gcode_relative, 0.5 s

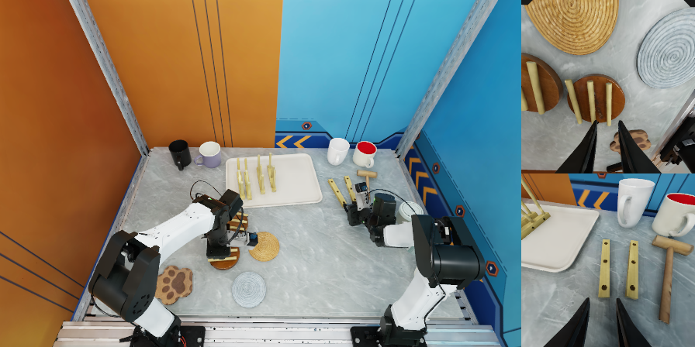R 427 -280 41, 81 24 -54, 28 -96 0, 34. L 230 172 68, 0 0 -100, -100 -7 0, 28. Camera -129 51 874, 65 0 -76, 0 -100 0

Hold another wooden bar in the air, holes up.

T1 G91 G1 X12.5 Y3.9 Z-15.5 A-0.2 B-0.5 C0.5 S33.6
T2 G91 G1 X-2.8 Y2.0 Z-28.4 A0.4 B-0.1 C0.2 S28.3
